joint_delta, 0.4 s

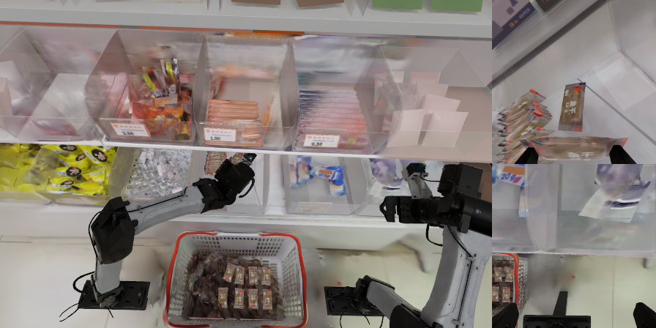R joints -20 64 90 -90 -9 -20, 200 -445 183, 45 0 -89, 2 -100 1, 95. L joints -56 115 93 -18 -41 1, 393 18 69, 86 -11 -49, -36 -82 -45, 60. Camera -104 -8 838, 55 -1 -83, 2 -100 2

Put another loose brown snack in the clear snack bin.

L539572587480589413515
